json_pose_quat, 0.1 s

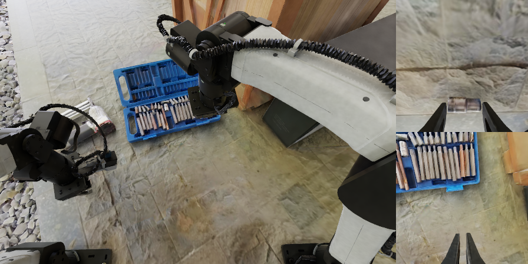R 340 -42 164, 28 -5 -96, 16 -98 10, 8. L 191 307 33, 0 -2 -100, -89 -45 1, 44. Camera 45 4 561, 50 -2 -86, -2 -100 1
{"right": {"position": [0.340, -0.042, 0.164], "rotation": [0.036, 0.986, 0.088, 0.140], "gripper": 0.008}, "left": {"position": [0.191, 0.307, 0.033], "rotation": [0.008, 0.852, -0.524, 0.003], "gripper": 0.044}}

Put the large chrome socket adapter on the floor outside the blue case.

{"right": {"position": [0.382, -0.030, 0.147], "rotation": [0.045, 0.977, 0.108, 0.178], "gripper": 0.007}, "left": {"position": [0.190, 0.308, 0.027], "rotation": [0.008, 0.850, -0.527, 0.003], "gripper": 0.058}}
